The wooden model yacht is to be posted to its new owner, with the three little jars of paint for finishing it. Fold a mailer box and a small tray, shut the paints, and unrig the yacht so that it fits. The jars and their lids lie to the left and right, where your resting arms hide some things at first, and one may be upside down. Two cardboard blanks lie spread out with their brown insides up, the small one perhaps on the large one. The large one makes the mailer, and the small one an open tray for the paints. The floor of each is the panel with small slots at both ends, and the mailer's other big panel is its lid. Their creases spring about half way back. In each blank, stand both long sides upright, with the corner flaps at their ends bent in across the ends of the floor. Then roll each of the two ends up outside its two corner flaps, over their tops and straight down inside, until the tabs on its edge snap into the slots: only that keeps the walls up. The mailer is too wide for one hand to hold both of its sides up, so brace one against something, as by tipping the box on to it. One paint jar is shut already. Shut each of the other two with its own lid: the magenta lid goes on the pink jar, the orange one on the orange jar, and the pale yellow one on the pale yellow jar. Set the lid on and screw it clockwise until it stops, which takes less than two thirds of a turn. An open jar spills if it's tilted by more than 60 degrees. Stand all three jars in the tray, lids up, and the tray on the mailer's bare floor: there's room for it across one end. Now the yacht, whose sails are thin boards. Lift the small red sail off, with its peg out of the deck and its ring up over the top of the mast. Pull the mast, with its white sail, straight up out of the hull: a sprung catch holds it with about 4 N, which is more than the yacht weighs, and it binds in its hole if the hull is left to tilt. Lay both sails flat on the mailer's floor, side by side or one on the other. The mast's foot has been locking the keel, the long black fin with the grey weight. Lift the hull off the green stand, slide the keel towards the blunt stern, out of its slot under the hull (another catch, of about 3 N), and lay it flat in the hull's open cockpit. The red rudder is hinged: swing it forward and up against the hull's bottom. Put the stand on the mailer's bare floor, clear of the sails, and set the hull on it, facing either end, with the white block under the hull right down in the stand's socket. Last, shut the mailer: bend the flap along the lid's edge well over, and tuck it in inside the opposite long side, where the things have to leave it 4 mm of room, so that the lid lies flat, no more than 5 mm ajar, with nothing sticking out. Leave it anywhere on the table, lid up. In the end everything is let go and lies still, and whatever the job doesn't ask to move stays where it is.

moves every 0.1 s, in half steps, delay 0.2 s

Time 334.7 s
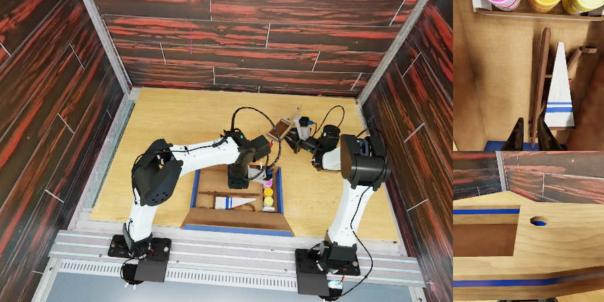C557 R557699405424516563564501577020 L511704348502600502502502400015

L514452571522448478500
L518452577524448476505
L522450583528448474500
L525452584528448474500
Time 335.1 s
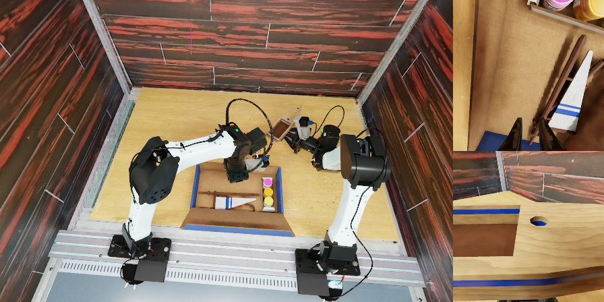C557 R557699405424516563564501577020 L509702354504600506525505403018

L525454586530446474500
L525458586530446474500
L525466586530446474500
L523472587528446474505
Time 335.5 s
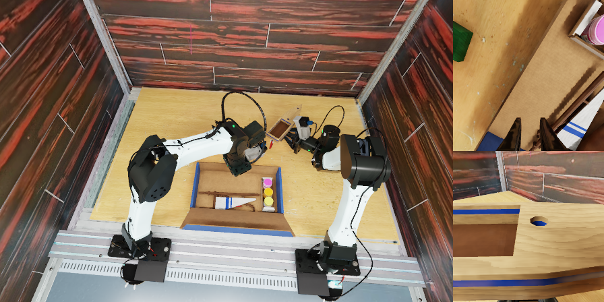C557 R557699405424516563564501577020 L511700363509598516548510413019

L521480589528446474505
L519488589528444476505
L519494589528444478500
L519498587528444478500
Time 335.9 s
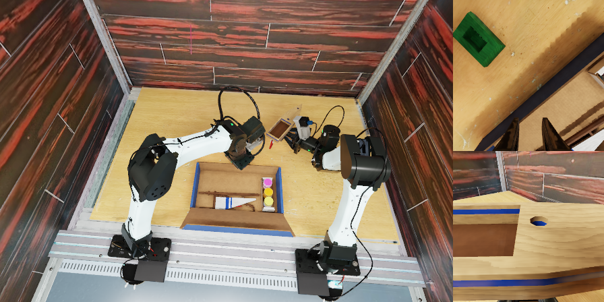C557 R557699405424516563564501577020 L513700371512595528568512428024

L517498589528444476500
L517494591530444476500
L515490593530442476500
L514482575527456480500
